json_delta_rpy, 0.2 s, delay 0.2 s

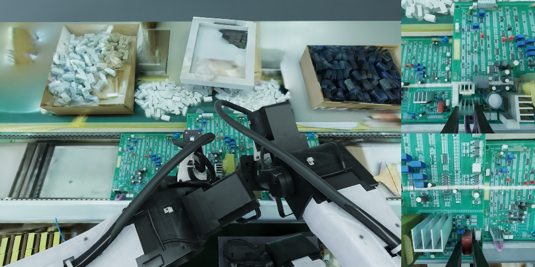R 184 -125 79, 28 -1 -96, -1 -100 0, 11. L 176 14 90, 62 0 -79, -1 -100 0, 16. Camera 51 -4 556, 43 0 -90, 0 -100 0

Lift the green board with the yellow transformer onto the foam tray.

{"right": {"position": {"x": 20.7, "y": 0.1, "z": 29.2}, "rotation": {"roll": 0.2, "pitch": 0.0, "yaw": -0.8}, "grip": 0.00}, "left": {"position": {"x": 22.5, "y": 0.3, "z": 28.3}, "rotation": {"roll": 0.0, "pitch": -0.2, "yaw": -0.9}, "grip": 0.00}}
